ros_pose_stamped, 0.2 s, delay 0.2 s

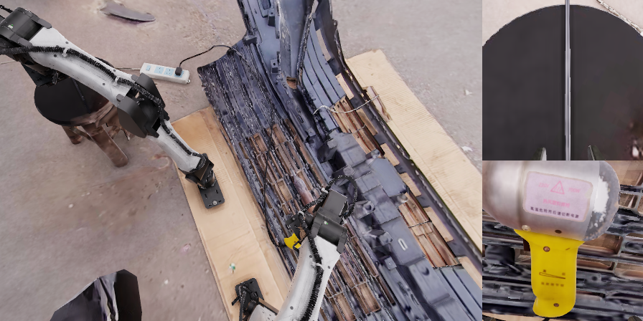R 211 -81 123, 13 0 -99, 16 -99 2, 84. L -260 556 329, -11 51 -85, 98 20 0, 27. Camera 7 -81 888, 15 35 -92, 92 -38 0
right_pose: {position: {x: 0.2113, y: -0.0810, z: 0.1228}, orientation: {x: 0.995, y: 0.083, z: 0.063, w: 0.003}}
right_gripper: {position: 0.0843}
left_pose: {position: {x: -0.2600, y: 0.5562, z: 0.3293}, orientation: {x: -0.608, y: -0.746, z: -0.170, w: 0.211}}
left_gripper: {position: 0.0274}

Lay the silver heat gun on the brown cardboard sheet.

right_pose: {position: {x: 0.2220, y: -0.0762, z: 0.0819}, orientation: {x: 0.995, y: 0.073, z: 0.072, w: -0.002}}
right_gripper: {position: 0.0837}
left_pose: {position: {x: -0.2611, y: 0.5573, z: 0.3275}, orientation: {x: -0.610, y: -0.745, z: -0.169, w: 0.208}}
left_gripper: {position: 0.0282}
